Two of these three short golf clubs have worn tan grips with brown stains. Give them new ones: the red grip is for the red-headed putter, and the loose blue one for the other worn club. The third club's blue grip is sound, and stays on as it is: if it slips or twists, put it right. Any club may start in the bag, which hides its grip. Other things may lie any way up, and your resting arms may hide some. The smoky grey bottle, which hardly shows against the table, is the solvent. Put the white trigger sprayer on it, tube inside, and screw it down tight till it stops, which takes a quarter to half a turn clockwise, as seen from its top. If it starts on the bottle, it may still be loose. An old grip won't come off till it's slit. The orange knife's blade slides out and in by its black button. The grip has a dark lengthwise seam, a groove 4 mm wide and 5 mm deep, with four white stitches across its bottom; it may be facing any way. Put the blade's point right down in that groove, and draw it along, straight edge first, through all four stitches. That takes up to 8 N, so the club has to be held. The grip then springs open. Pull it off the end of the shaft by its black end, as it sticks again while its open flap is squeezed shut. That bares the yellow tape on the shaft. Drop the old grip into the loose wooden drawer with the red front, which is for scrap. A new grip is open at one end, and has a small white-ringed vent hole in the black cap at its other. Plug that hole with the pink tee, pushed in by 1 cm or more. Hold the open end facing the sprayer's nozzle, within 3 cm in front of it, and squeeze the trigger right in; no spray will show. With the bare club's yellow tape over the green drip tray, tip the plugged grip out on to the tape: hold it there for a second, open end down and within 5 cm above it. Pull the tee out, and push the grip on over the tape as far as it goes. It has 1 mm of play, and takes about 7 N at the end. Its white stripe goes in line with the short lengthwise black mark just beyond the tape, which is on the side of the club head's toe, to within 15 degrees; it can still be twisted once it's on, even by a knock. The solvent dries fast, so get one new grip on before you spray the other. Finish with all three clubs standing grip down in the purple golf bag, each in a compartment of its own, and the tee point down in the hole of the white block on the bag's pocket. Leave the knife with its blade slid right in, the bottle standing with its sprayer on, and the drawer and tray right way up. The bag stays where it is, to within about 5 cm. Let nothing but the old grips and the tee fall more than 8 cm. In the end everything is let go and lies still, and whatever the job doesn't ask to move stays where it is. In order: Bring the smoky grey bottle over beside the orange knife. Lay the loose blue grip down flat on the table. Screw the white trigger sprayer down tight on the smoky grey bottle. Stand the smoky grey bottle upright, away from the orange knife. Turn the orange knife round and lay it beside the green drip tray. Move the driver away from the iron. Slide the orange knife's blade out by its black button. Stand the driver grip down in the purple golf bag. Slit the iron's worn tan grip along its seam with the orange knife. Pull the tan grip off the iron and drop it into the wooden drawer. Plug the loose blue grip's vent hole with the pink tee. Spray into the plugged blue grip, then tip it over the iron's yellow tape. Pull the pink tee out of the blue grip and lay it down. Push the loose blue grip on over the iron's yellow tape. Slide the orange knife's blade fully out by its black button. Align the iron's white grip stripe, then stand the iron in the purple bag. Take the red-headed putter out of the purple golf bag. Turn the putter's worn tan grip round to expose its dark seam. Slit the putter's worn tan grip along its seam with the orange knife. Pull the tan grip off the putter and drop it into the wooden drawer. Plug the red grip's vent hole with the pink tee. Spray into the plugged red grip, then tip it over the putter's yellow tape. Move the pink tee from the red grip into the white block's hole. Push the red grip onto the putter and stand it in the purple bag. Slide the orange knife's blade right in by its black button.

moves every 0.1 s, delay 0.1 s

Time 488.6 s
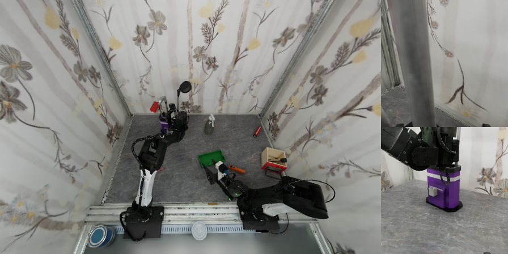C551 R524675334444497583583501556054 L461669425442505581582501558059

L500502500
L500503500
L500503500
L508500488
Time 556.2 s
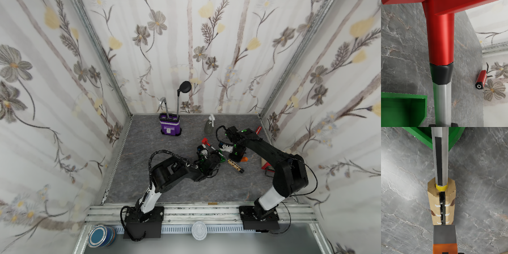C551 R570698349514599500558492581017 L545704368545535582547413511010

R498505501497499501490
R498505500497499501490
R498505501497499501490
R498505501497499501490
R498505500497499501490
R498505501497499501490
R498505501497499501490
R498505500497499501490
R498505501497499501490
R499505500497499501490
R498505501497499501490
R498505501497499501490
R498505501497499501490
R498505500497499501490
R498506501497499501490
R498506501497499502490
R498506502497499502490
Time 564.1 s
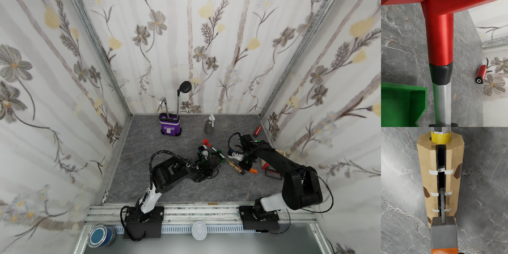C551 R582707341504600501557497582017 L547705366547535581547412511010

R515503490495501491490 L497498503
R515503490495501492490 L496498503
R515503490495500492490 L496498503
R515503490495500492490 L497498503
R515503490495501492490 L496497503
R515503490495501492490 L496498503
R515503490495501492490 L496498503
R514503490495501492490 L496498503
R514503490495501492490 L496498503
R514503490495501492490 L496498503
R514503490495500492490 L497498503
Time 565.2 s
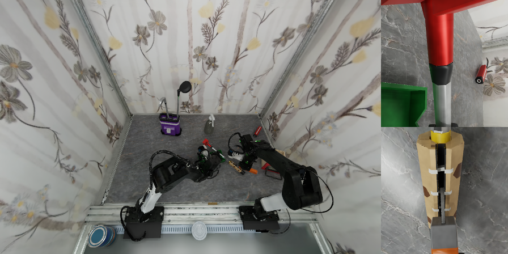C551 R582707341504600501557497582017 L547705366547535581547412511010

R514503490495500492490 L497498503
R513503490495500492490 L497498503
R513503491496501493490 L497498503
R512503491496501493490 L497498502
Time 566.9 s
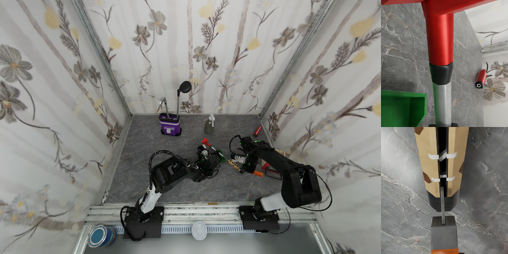C551 R590708335518598491558496581017 L546704367545534583548413510010

R490477507506498507490
R488482510507498507490
R487488511507498507490
R487491512507498508490
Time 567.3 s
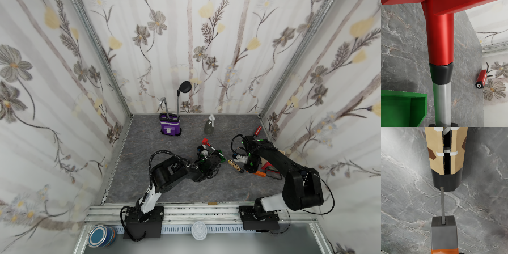C551 R591704334518598490558497581017 L545704367545535583548413511010

R486491513507498508490
R486491513507498508490
R486491513508498508490
R486491514508499507490
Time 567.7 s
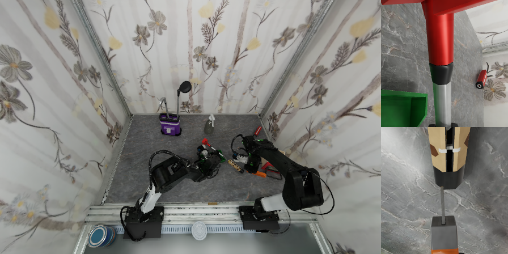C551 R591704333518598490558498581017 L545704367545535583548413511010

R486491514508499507490
R486491514508499508490
R486491514508499508490
R486491514508499508490
R486491514508499507490
R500500500500500500490
hold
R498500501
R493500504502500503490
R493500505502500503490
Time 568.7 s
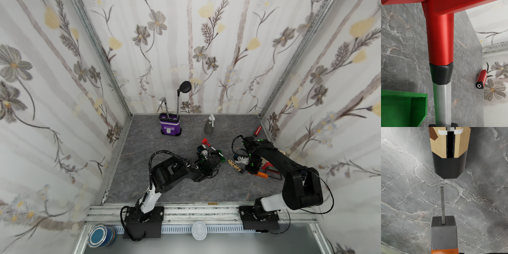C551 R593705332522597487558498581017 L545704367545535582548413511010

R498500502501500501490
R500500500500500500490
hold
R497500502
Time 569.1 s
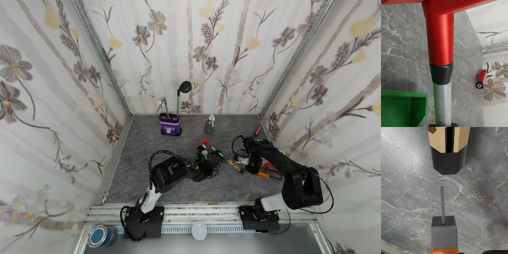C551 R595705331524596486558498581017 L545704367545535582548413511010

R495500503502500503490
R494500504502500503490
R493500504502500504490
R493500504502500504490
R493500504502500504490
R493500504502500504490
R493500504502500504490
R493500504502500504490
R494500504502500504490
R494500504502500503490
R494500505502500503490
R494500505502500503490
R489498508504500506490
R485496511506499508490
R485496512507499508490
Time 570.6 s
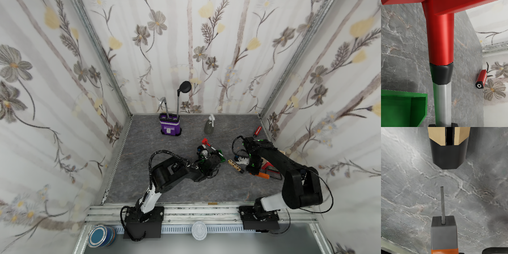C551 R595705331524596485558498581017 L545704367545535582548413511010

R486496512507499507490
R488496512507500506490
R489495512507500506490
R490495512507500506490
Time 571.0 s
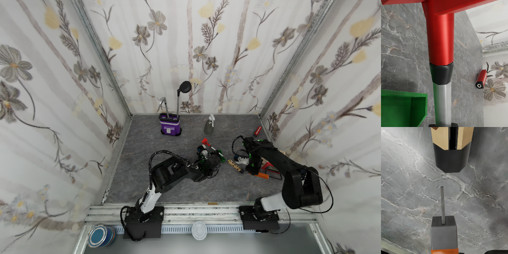C551 R594705331523596485559499581017 L545704367545535582548413511010

R487494514508499507490
R485493516509499508490
R483492518510499509490
R482491520511499510490
R483491519511499509490
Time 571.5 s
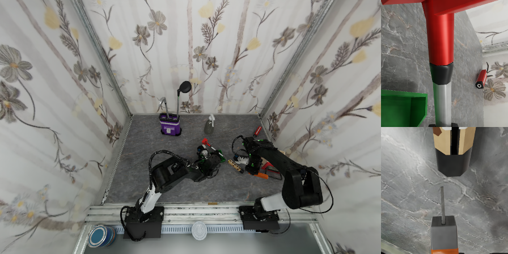C551 R593705331521597486559499581017 L545704367545535582548413511010

R483490520511499509490
R482490520511498509490
R482490519511498509490
R484490518510498508490
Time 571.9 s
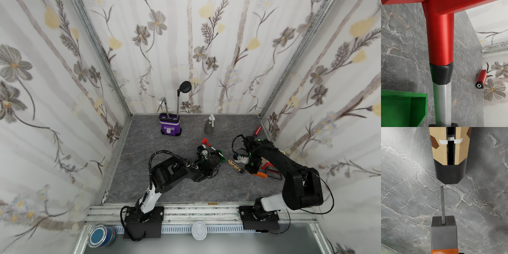C551 R592704333518598488559499581017 L545704367545535582548413511010

R486491516509498507490
R487491516508498506490
R487492515508498506490
R487492515508498506490
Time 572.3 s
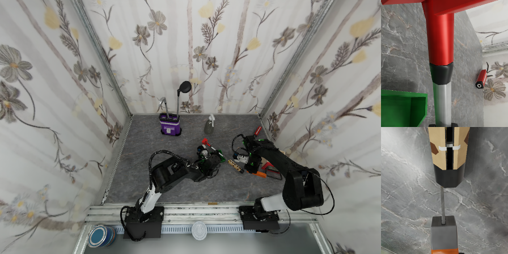C551 R591704333517598489559498581017 L545704367545535582548413511010

R487492514508498506490
R487492514508498506490
R488492514508498506490
R488492514508498506490
R488492514508499506490
R488492514508498506490
R488492514508499506490
R488492514508499506490
R488492514508499506490
R488492514508498506490
R494491509509499509490
R503491503510500511490
R503493501508499510490
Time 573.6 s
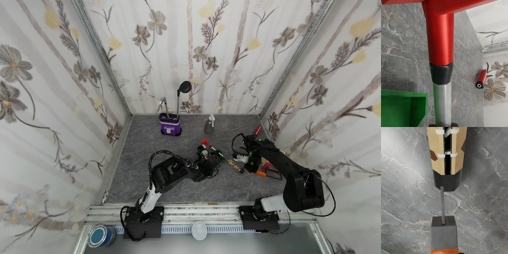C551 R591702334513599494559497581017 L545704367545535582548413511010

R500497500505498507490
R493500503503496505490 L493487496500501499490
R492502504502497505490 L487474492
R493501504503498504490 L488474492
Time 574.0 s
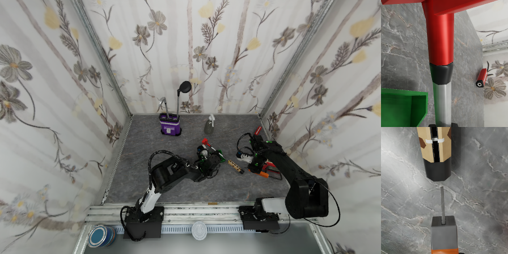C551 R593701333510599496560497580017 L544704365546537581550414511010

R493501504503498504490 L482472490501500496490
R494501504503498503490 L477471488501500493490
R494500505503498503490 L477470488502500491490
R489510508507499510490 L482474489503498490490
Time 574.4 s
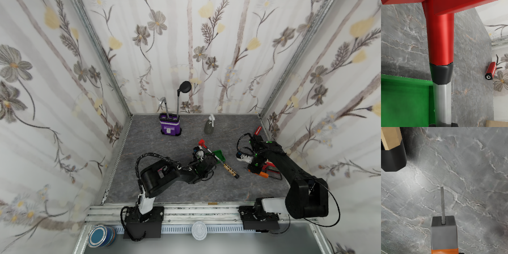C551 R593701333509599496560497580017 L535702359545543578556418512010

R485520511510500516490 L488478491504496489490
R480525514514500522490 L492480493504495488490
R478523520518499524490 L493480495505494489490
R477520525520498523490 L498479499505495489490
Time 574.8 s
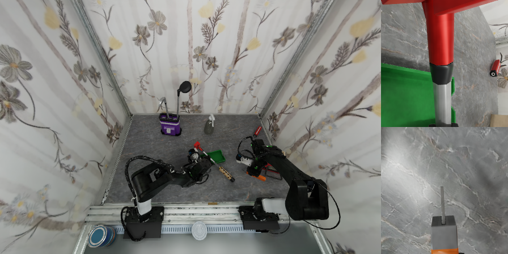C551 R591710332496600500562503578017 L530702355545543579556418513010

R478517527521497521490 L501479502505495489490
R482509525518497516490 L502479504504496490490
R486507523515497511490 L503479505504496490490
R489504521512497508490 L503479505504495490490
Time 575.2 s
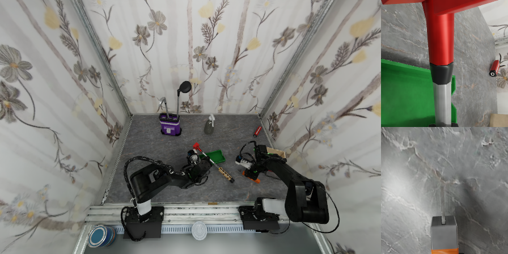C551 R587716334482598510562503579017 L529702355545542579555418512010

R491506517510497506490 L503479505504495490490
R493507513507497505490 L503479505504495490490
R493506511506498504490 L503479505504496490490
R494506511505498504490 L503479505504496490490
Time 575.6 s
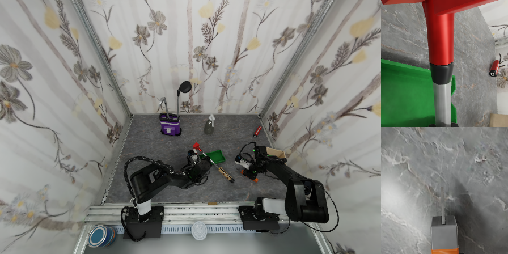C551 R587718336481597514561501579017 L529702355545542579555418512010

R493506510505498504490 L503480505504496490490
R493508509505498504490 L503480505504496490490
R493507508504499504490 L503480505504496490490
R493504509504498504490 L503480505504496490490
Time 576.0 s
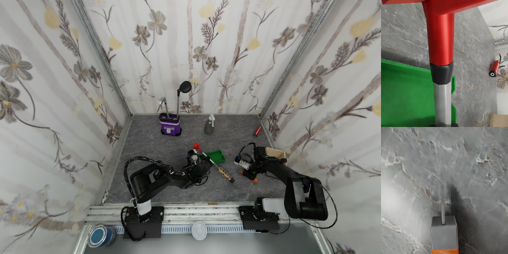C551 R587721336481597514561501579017 L529702354545542579555418512010

R493501509505498504490 L503480505504496490490
R494501508504499504490 L503481505503496490490
R494501507504499504490 L504482504503498490490
R494501507503499504490 L505484503502499491490
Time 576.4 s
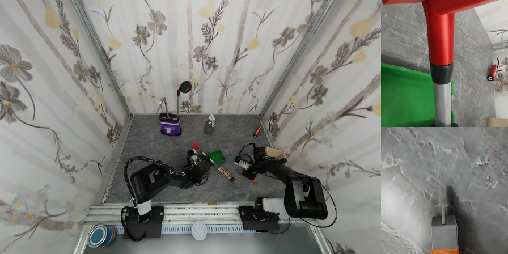C551 R586721337480597515561500580017 L529701355543540581553416513010

R494501506503498504490 L505486502502500492490
R494501506503498504490 L505487502502500493490
R494501506503499504490 L505487502502500494490
R494501506503499504490 L504487502502500494490
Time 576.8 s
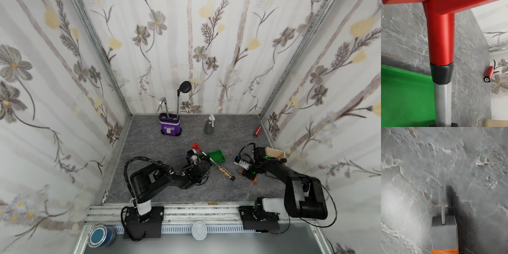C551 R586721337480597515561500580017 L529700355543539581552416512010

R494501506503499504490 L504488502501500494490
R494501506503499504490 L505488502501500494490
R494501506503499504490 L505488502501500494490
R494501506503499504490 L505488502501500494490
R494501506503498503490 L505488502501500494490
R495501504502499503490 L505488502501500494490
R496501503502499502490 L505489502502500495490
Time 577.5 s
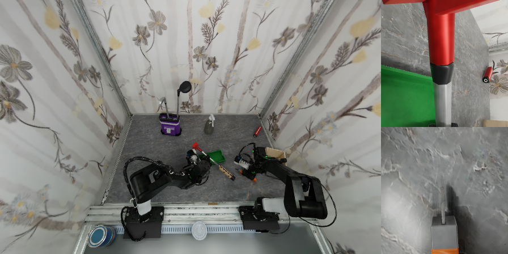C551 R586721338479596516561500580017 L529700355543538582551415513010

R496501502 L504490502502500496490
R496501502 L504493501501500497490
R497500502 L503495501
R497500502 L503495501
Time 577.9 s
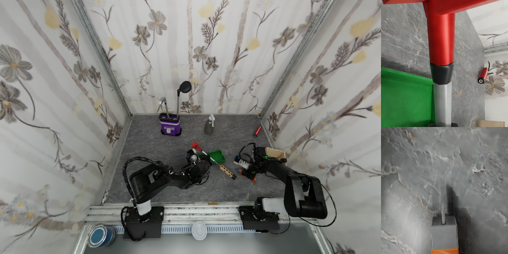C551 R586721338479596517561500580017 L529698356544537582549414512010

R497500502 L503495501
R497501501 L503495501
R497500501 L503495501
R497500501 L503495501
R497500501 L503495501
R497501501 L503496501
R497501501 L503496501
R497500501 L503496501
R497500501 L503496501
R497501501 L503496501
R498500501 L502497501
R498500501 L502497500
R498500500 L502497500
R497500500 L502498500
R497500500 L502498500
R498501500 L502498501
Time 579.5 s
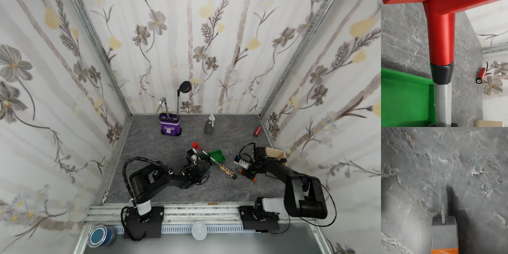C551 R586721338478596518560499580017 L530698356544536582548413512010

L502498501
R498500500 L501498501
R498500500
R498500500
R498500500500499501528
R498500500500499501528
R498500500500499501523
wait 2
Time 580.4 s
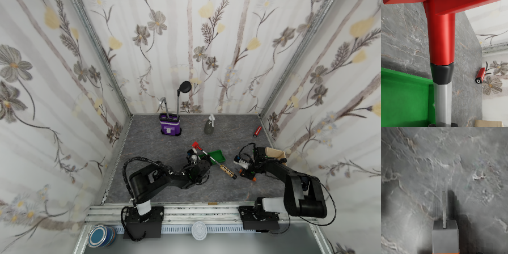C551 R585721339476595518560500580043 L530697356544536582548413512010

hold
R505480494
R510461491
R513458488500498505500
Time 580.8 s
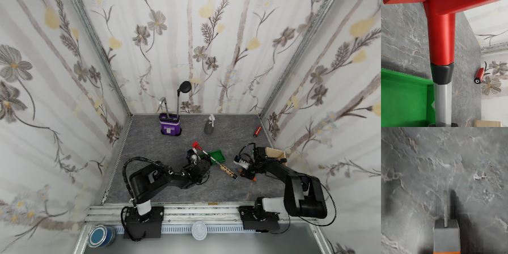C551 R586719338476596517560500580043 L530697356545536582548413512010

R514465486500496510500
R510486477499494516500
R504496475500491520500
R500497481506492522500
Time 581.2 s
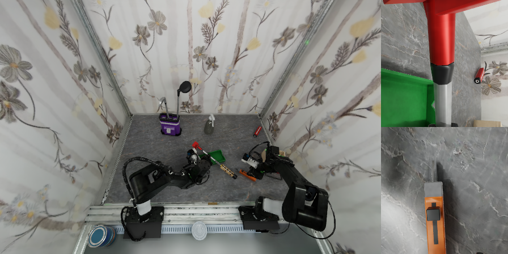C551 R593711335466592521561504579044 L530697356545536582548413512010

R497498484510492523500
R496495488514494521500
R496491493516496519500
R494490496515496515500
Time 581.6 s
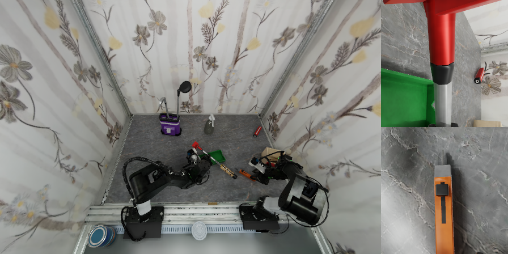C551 R596712331449581530559508580044 L530697356545536582548413512010

R494490497512497511500
R494490497510498509500
R495491497508500508500
R495492497507500508500
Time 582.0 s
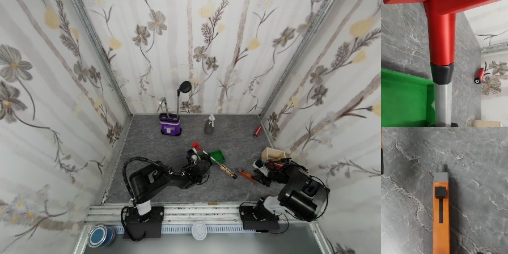C551 R597710331444572540558501581044 L530697356545536582548413512010

R494493496505500507500
R494494496503500507500
R494494496502501506500
R494495496501501506500
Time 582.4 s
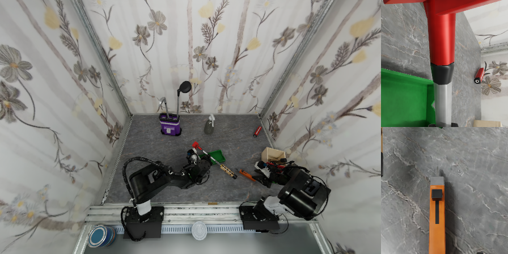C551 R598709332442568544559498581044 L530697356545536582548413512010

R493495496500501506500
R494495496500500505500
R494496496499500505500
R494496495498500505500
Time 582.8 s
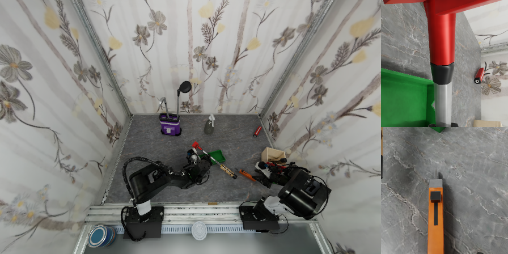C551 R598709332441566546559496581044 L530697356545536582548413512010

R493496495497500505500
R493496495497501504500
R494496496497501504500
R494496496497501504500
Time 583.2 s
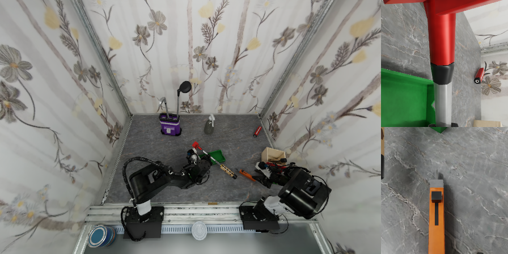C551 R597709331441566546559497581044 L530697356545536582548413512010

R494496496498501504500
R494496496498501504500
R494496496498501504500
R495496496498501504500
R495496496498501504500
R495496496498501503500
R495497497498500503500
R496497497498500503500
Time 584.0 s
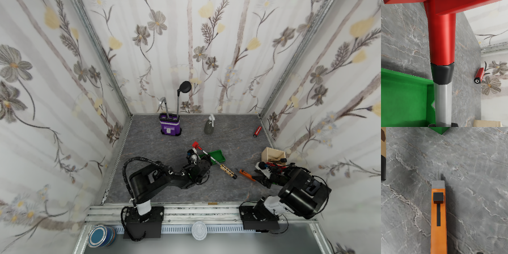C551 R597709331440566546559498581044 L530697356545536582548413512010

R496497497498500503500
R496497497498500503500
R496497497498500503500
R496497497498500503500
R497497498
R498497499
R498497499
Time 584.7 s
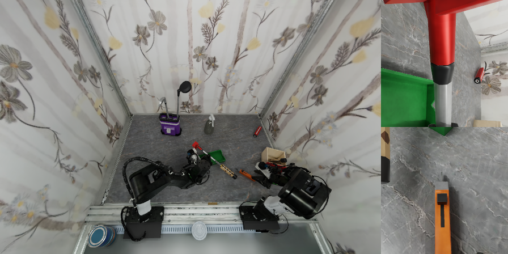C551 R596709331439565545559499581044 L530697356545536582548413512010

R499497499
R499498500
R499498500
R499498500
R499498500
R499498500
R499498500
R499498500
R499498500
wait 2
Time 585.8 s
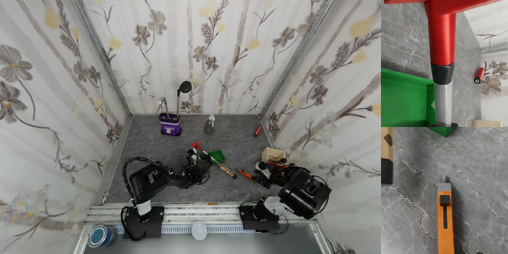C551 R596708330438565545559501581044 L530697356545536582548413512010

R501499501
R502499501
R492509508
R483517513
R482520514
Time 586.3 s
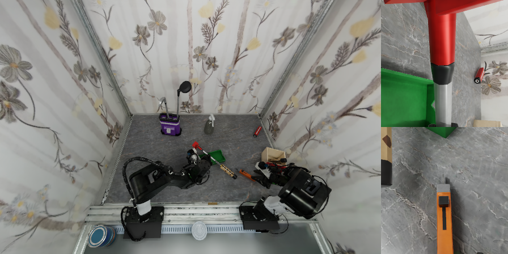C551 R593710331437565543557502582044 L530697356545536582548413512010

R487520516501503499500
R493516520503505497500
R494515520503504497500
R495513518503504498500
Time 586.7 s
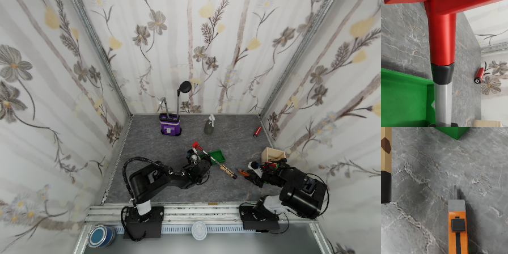C551 R587716334436565541557504582044 L530697356545536582548413512010

R499509516504504498500
R499508513503504498500
R498507511503503499500
R498507510502502499500
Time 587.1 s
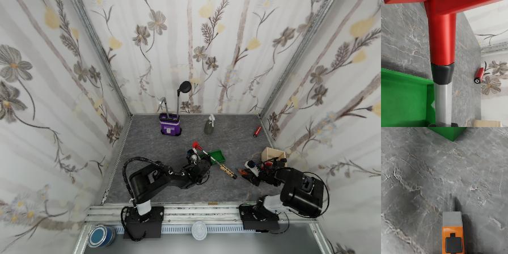C551 R585718337438565543558502581044 L530697356545536582548413512010

R498508510502502499500
R497508509502502499500
R497507508502502498500
R499504507502502498500
